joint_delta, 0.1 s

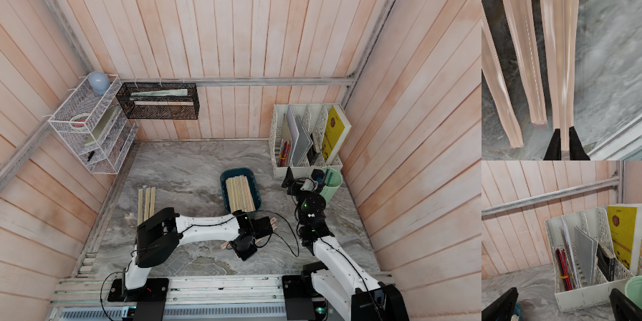R joints 11 52 17 38 16 12, 333 -286 259, 100 -8 4, -7 -97 -22, 91. L joints -72 119 86 -56 0 -17, 121 -63 32, -1 -1 -100, -82 -57 1, 9. Camera -122 -53 885, 63 -1 -77, -2 -100 0

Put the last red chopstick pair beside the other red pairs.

L497519500513492495493
